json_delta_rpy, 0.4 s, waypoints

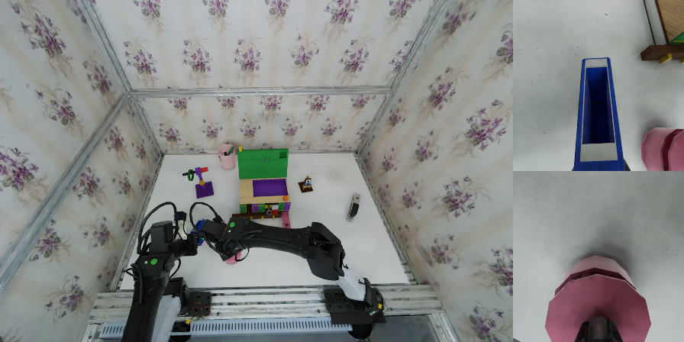R 171 136 76, 19 12 -97, 54 -84 0, 16. L 198 270 114, 61 -26 -75, -8 -96 27, 24. Camera -118 48 884, 64 -2 -77, -2 -100 0

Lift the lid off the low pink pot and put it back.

{"right": {"position": {"x": 1.5, "y": 4.1, "z": 4.9}, "rotation": {"roll": 0.8, "pitch": -1.3, "yaw": -0.4}, "grip": 0.00}, "left": {"position": {"x": 19.0, "y": 5.0, "z": 19.1}, "rotation": {"roll": 1.2, "pitch": -6.9, "yaw": 1.0}, "grip": 0.00}}
